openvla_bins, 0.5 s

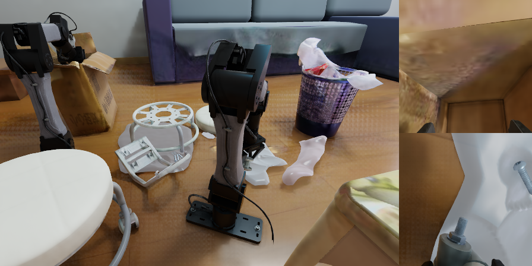R 162 93 720, 3 83 56, 88 -29 38, 48. L -592 -339 995, -18 14 97, 96 -18 21, 61. Camera 488, 0 -86 -50

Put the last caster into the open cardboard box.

127 101 116 130 133 132 70 149 90 105 168 128 129 171
